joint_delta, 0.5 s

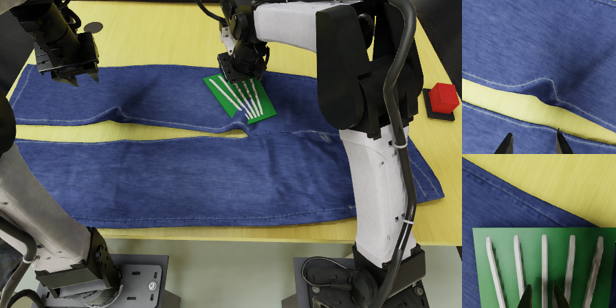R joints 26 131 104 -39 1 2, 484 3 42, 37 18 -91, 41 -91 -1, 16. L joints 12 103 87 -61 -1 -7, 377 316 138, 23 8 -97, 34 -94 0, 35. Camera -55 3 558, 52 1 -86, 2 -100 0

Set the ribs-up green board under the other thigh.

R500516488515506504500 L500500500500500500499
